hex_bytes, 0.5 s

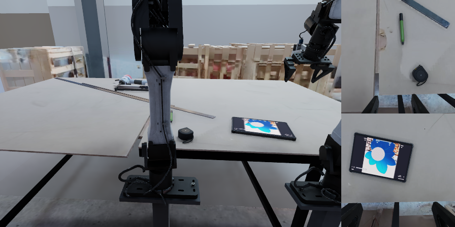R 485 140 725, 1 92 39, 100 2 -9, 95. L -44 135 749, 4 89 46, 100 -1 -7, 45. Camera 391, 0 36 93, 100 0 0

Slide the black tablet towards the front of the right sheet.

92C769AD37C27408860008B7872AC68147C27FA864
